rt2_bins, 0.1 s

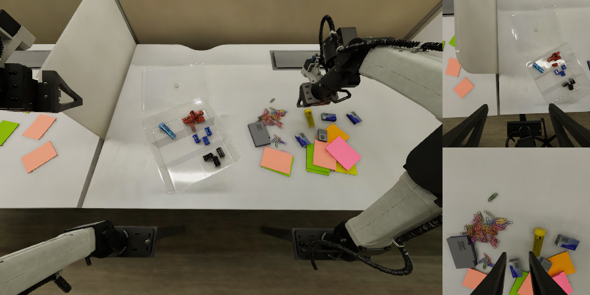R 436 -279 91, 26 5 -96, 16 -99 -1, 35. L 275 348 296, 46 -2 -89, -3 -100 1, 94. Camera 57 5 554, 41 1 -91, 1 -100 -1

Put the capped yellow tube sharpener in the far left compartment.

0 128 123 123 127 132 127 158 128 128 128 128 128 128 0
